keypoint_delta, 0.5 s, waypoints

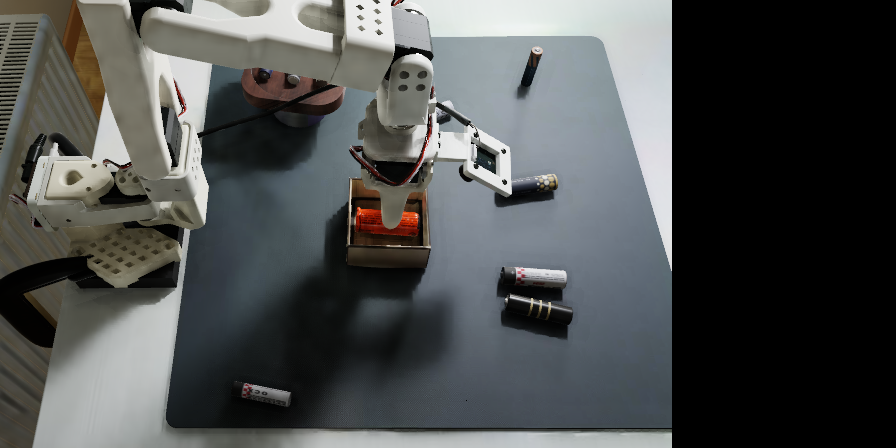R 42 423 278, 1 100 2, 8 -2 100, 26. Camera 476, 0 85 52, 100 0 0

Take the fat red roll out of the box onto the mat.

R500525499499499496500499505
